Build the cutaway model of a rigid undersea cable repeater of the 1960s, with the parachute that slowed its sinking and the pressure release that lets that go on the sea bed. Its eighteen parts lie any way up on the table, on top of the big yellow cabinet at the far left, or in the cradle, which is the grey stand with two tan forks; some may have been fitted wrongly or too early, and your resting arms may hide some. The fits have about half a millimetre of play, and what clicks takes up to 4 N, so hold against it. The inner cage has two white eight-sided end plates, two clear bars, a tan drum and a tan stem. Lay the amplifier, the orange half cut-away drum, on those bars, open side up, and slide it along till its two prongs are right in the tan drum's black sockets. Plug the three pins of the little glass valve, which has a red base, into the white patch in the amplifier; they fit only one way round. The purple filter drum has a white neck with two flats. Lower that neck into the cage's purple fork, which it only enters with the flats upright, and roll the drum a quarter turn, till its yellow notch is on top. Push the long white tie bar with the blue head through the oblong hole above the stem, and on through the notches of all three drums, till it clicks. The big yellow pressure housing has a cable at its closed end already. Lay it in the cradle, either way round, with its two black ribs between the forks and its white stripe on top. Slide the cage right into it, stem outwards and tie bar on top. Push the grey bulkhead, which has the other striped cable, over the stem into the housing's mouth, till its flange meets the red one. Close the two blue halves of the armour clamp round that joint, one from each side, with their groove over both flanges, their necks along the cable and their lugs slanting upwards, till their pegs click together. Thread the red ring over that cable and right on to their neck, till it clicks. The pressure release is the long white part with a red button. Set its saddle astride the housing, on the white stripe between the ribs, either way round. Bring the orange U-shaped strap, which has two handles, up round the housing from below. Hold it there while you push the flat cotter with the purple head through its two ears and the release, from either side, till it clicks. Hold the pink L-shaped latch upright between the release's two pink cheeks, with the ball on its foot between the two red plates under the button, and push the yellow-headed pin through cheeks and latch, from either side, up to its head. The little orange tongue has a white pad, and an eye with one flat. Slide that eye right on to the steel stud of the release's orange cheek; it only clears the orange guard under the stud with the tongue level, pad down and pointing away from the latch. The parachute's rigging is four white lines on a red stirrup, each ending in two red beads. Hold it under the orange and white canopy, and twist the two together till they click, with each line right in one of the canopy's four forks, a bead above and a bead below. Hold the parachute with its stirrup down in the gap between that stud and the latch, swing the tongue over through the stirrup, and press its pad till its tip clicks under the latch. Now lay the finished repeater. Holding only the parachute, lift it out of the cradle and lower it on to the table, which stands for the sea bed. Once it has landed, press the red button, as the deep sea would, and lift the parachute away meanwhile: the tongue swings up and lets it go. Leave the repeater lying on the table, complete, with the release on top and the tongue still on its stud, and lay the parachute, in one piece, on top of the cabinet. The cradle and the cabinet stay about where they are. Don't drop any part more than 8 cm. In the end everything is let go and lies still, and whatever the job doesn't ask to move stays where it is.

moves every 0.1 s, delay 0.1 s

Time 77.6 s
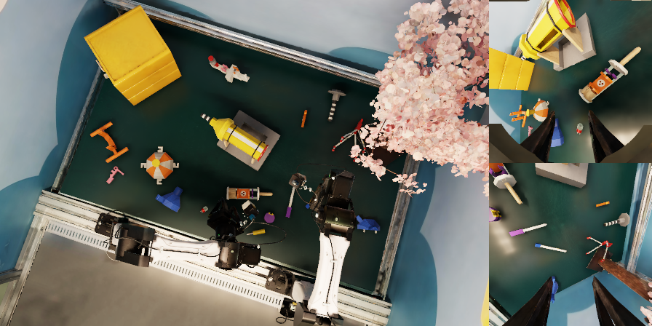C583 R561799276508593537544463582056 L486820264500562578563561452050

R505496501504502498500 L506514503495481478500
R503496500503501499500 L506516504495481478500
R502498500 L506518504496481479500
L506520504496481479500
L505521503496481479500
